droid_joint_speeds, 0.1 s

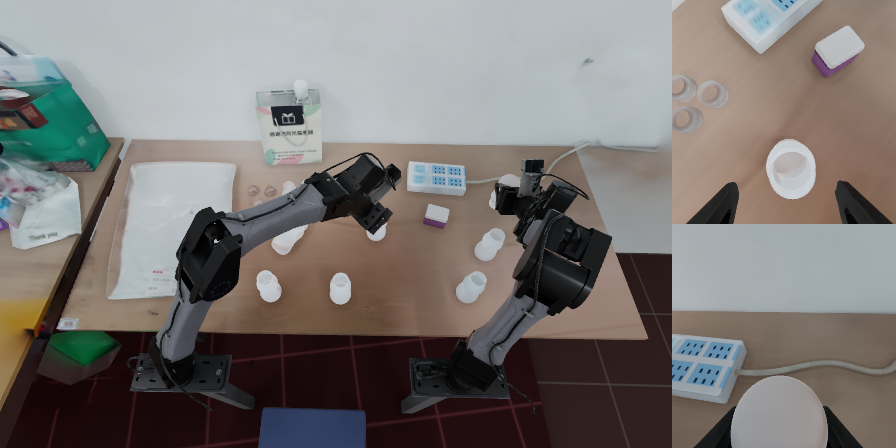R joints -32 109 53 27 -32 -14, 461 -483 106, 91 6 -41, 4 -100 -5, 53. L joints -50 126 109 -37 0 -1, 366 -128 131, 38 -44 -81, -76 -64 -1, 71. Camera -134 -46 914, 51 1 -86, 2 -100 -1

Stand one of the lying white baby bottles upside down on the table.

[0.00, -0.01, 0.02, -0.05, 0.00, -0.01, 0.48, 0.00, 0.00, -0.02, 0.03, 0.00, 0.00, 0.25]
